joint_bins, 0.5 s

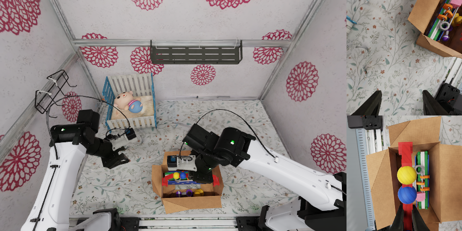R joints 58 90 93 -77 -13 -28, 137 -4 234, -4 36 -93, 100 -2 -5, 12. L joints 6 71 75 -84 26 65, 219 250 232, 21 -41 -89, -88 -47 1, 56. Camera -57 52 803, 64 1 -77, -1 -100 -1

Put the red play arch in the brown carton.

128 124 111 141 128 127 0 128 128 128 128 128 128 156
